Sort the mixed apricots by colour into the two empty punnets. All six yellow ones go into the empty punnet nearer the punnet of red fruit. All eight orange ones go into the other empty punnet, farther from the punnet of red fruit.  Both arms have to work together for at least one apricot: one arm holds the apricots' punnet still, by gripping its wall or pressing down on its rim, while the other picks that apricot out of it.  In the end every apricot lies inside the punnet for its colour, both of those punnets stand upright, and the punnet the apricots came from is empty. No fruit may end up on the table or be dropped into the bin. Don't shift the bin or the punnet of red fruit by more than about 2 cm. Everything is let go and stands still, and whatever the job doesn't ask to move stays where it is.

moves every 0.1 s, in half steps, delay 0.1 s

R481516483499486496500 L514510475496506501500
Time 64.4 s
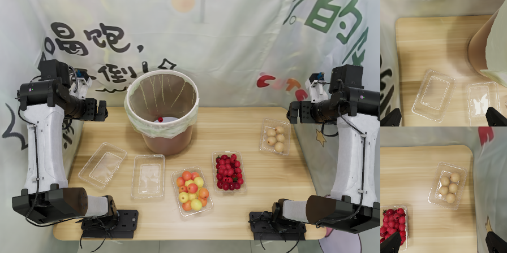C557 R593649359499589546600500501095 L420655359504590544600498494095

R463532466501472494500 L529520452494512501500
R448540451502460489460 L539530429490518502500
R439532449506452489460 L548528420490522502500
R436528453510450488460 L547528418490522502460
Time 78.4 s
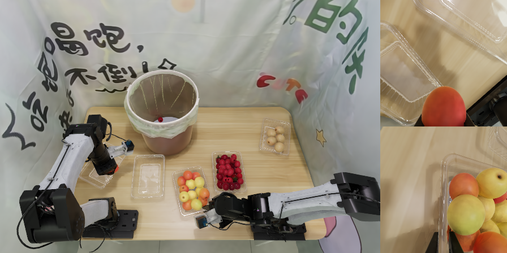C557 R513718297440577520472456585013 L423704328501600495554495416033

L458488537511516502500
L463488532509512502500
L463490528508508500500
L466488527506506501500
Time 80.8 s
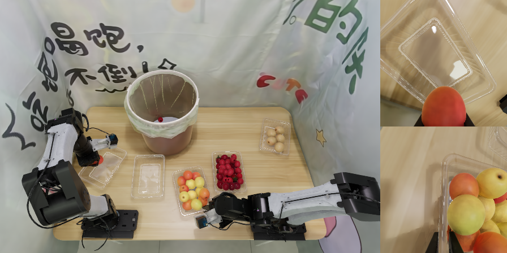C557 R513718297440577520472456585013 L407704336500600499548499412033

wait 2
L497528496
L497554493
L496578491
L495586497
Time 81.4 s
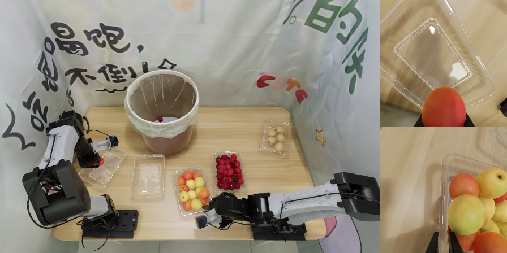C557 R513718297440577520472456586013 L408708335501600498548498412033

L494576509
L492570514
L492556514
L494548509
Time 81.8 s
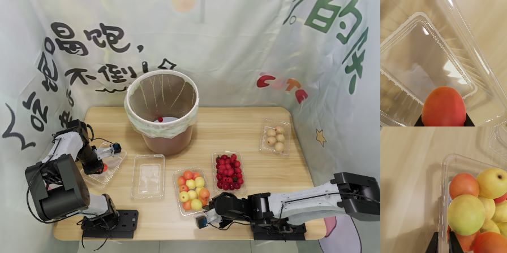C557 R513718297440577520472456586013 L408718334501600498548497412033

L495532507502500502514
L496522503500500502509
L498516500
L499516496
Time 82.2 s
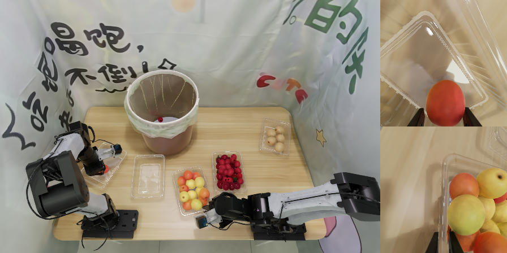C557 R513718297440577520472456586013 L407722336500600500548500412043

L501516494
L503516493
L501514494
L503460495
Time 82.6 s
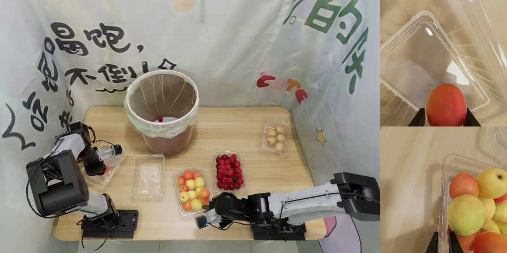C557 R513718297440577520472456586013 L407723336501600499548499412042

L506408497
L524388489500500502510
L545392479500502502510
L582412450494502499506
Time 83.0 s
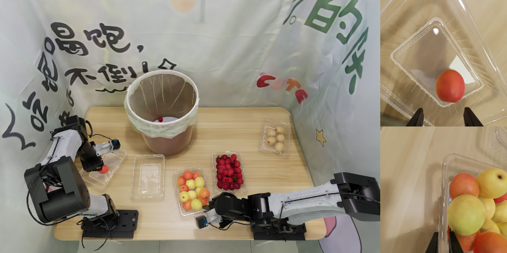C557 R513718297440577520472456586013 L408712337499600503547503412048

L603418433487500496500
L598426438489496498500
L585436445494492499500
L576462449494488501500
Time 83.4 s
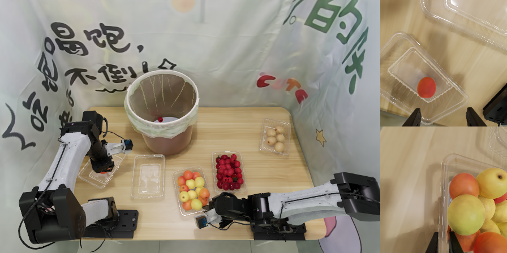C557 R513718297440577520472456586013 L424700331500600502540501408051

L576478453494488501500
L576490459496488501500
L574496461498486500500
L573500466500486502500
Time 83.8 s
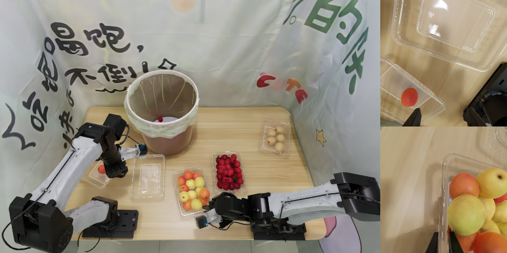C557 R513718297440577520472456586013 L438698325500600499537499407051

L574504463500486502500
L575506467500484502500
L574508473500484500500
L577510479502484500500
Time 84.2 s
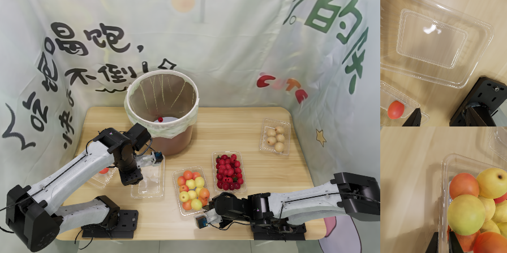C557 R513718297440577520472456586013 L451698319499600498535498407051

L582508482504484499500
L588504483506486497500
L593498486507488495500
L596496490509488492500
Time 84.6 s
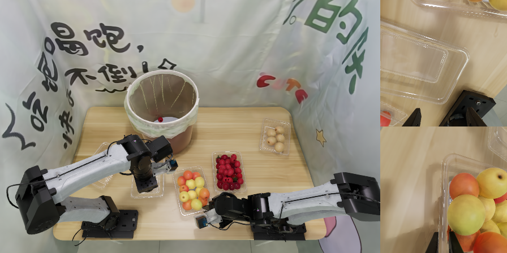C557 R513718297440577520472456586013 L463702313496600496536498407051

L596496490507490493500
L595498488507490493500
L591498488505492493500
L570494493505492493500
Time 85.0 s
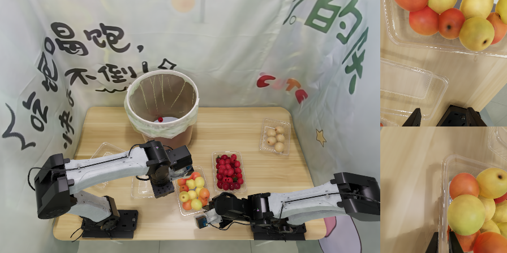C557 R513718297440577520472456586013 L476703310496600497536499407051

L560494495505492493500
L552492496505494493500
L552492494505496493500
L548494495503496495500
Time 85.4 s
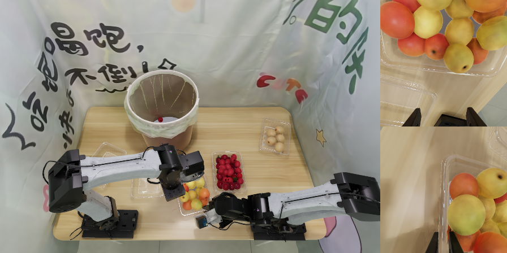C557 R513718297440577520472456586013 L485704308497600498537499407051

L540492496503496495500
L534492497503498495500
L530492496503498495500
L530492496503498495500
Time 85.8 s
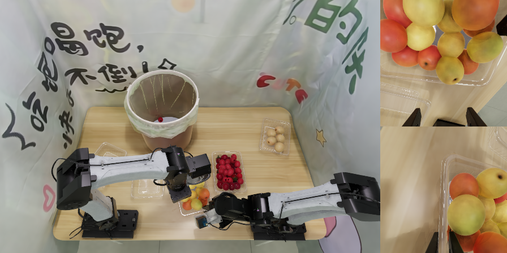C557 R513718297440577520472456586013 L489705307497600498538499408051

L532492496
L532492498503498495500
L526490499503498495500
L520490500
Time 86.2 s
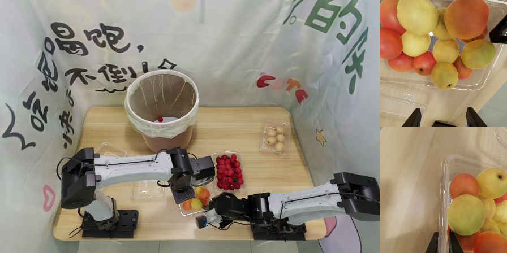C557 R513718297440577520472456586013 L492705306497600498538499408051

L515490501
L515490501
L515490501
L510492500
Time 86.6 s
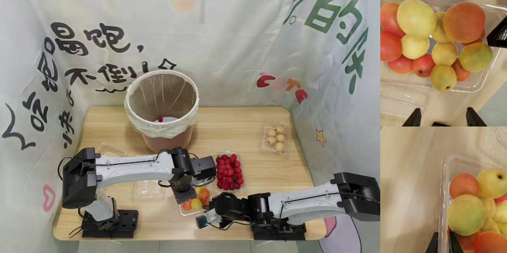C557 R513718297440577520472456586013 L493704306498600498539499408051

L504496501
hold
hold
hold
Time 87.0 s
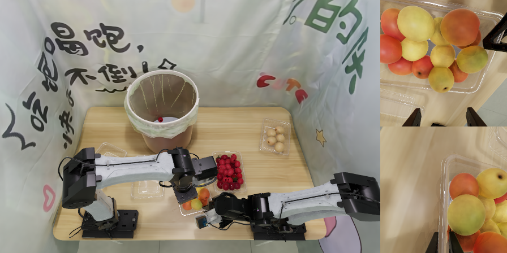C557 R513718297440577520472456586013 L494704306499600499539499408051

L503526504
L503554506
L501578506
L495592505
L499564506
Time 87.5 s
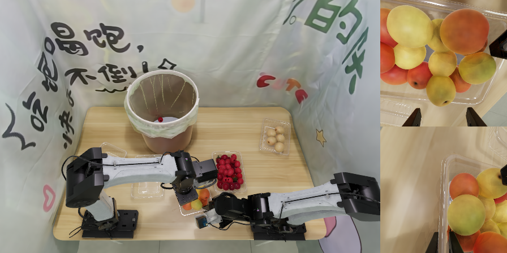C557 R513718297440577520472456586013 L494711306498600498539499408051

L505536505
L507522505501502494500
L499526504
L492526502500502500495
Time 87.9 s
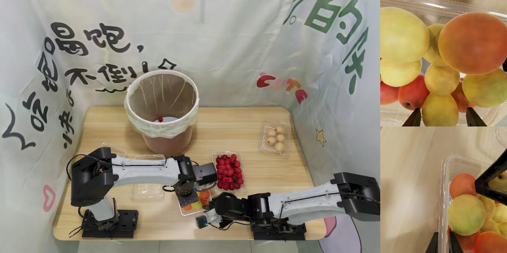C557 R513718297440577520472456586013 L496717307501600499539499408051

L490520500500502502495
L490514500498502502492
L488514502499500504492
L486514501499500504492
